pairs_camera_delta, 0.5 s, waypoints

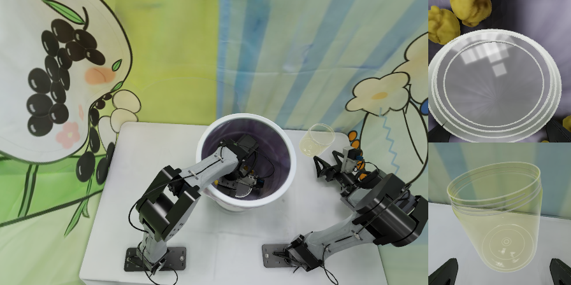R 433 53 832, -34 -71 62, 94 -20 29, 92. L 63 147 812, 5 49 87, -32 83 -45, 92. Camera 820, 0 -46 -89

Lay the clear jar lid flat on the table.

R: position x=+1 y=-28 z=-72 rotation rx=+2.6 ry=+5.5 rz=-7.5 grip=+1 | L: position x=+4 y=+1 z=+2 rotation rx=+0.1 ry=-0.1 rz=+0.0
